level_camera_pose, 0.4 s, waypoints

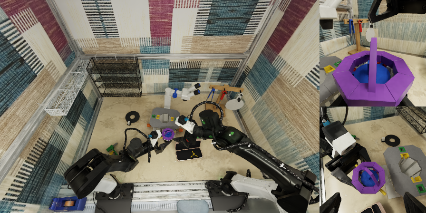R 88 609 331, -77 55 32, 35 -4 94, 86. L 32 695 341, 89 1 45, 45 0 -89, 56. Camera 884, -1 77 63, 100 1 0
R522652333423555532535496594086 L508674335589501545545500411056

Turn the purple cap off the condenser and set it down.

R523654331424558530535498594086 L508674335589501545545500411050
